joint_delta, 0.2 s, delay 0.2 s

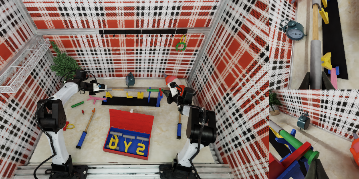R joints -13 104 53 27 -48 -18, 473 -283 152, 76 59 -27, 61 -79 0, 0. L joints -4 119 97 -35 39 88, 501 166 149, 39 -66 -65, -84 3 -54, 19. Camera -124 -61 882, 65 -1 -76, -1 -100 0

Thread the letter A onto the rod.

R500500500500499500501 L499498497509487498494
